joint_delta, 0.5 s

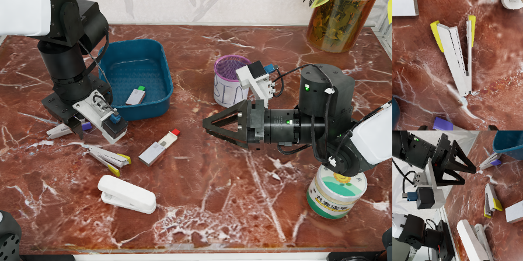R joints 34 88 19 55 -46 51, 211 -17 141, 15 97 -17, 44 -22 -87, 38. L joints -19 92 63 -60 1 111, 260 215 84, 0 -2 -100, -77 64 -1, 46. Camera -164 24 571, 65 -2 -76, -1 -100 2

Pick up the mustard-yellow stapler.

R500500500500500500499 L494507498493486499499
